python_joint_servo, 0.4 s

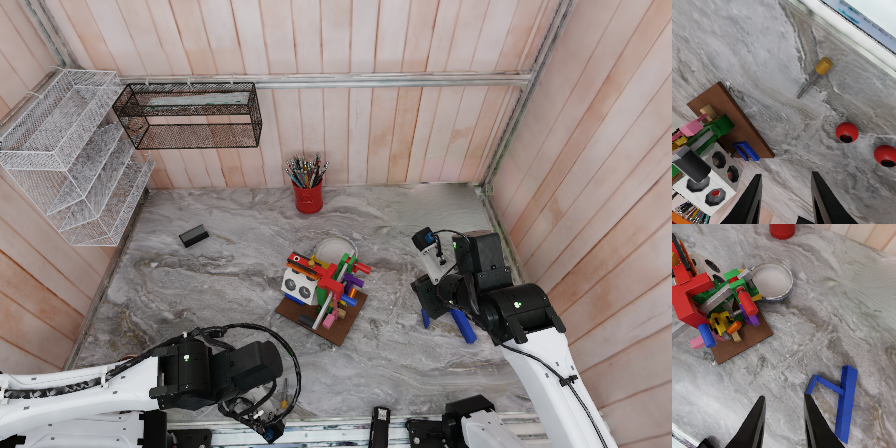R joints 12 49 63 -59 -10 -13, 234 -229 241, 59 32 -74, 49 -87 1, 26. L joints -75 63 49 -53 -18 77, 115 87 121, 37 -25 -90, -43 81 -40, 35. Camera -115 -55 858, 63 -1 -77, -3 -100 -1
right.servo_j([0.217, 0.858, 1.100, -1.023, -0.172, -0.234])
right.gripper.move(0.026)
left.servo_j([-1.314, 1.101, 0.853, -0.924, -0.310, 1.340])
left.gripper.move(0.035)

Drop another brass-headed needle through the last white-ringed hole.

left.servo_j([-1.441, 1.358, 0.946, -1.008, -0.178, 1.700])
